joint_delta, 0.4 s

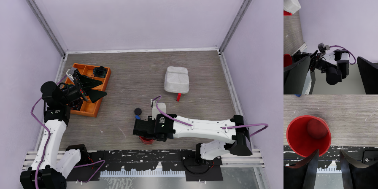R joints 79 79 69 -73 30 77, 99 -78 153, 49 1 -87, 1 -100 0, 37. L joints 5 52 40 13 65 -89, 243 160 334, 51 -86 0, -2 -1 100, 90. Camera -141 -35 952, 49 3 -87, -1 -100 -4

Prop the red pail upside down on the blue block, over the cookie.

R478502429585500474499 L500500500500500500501
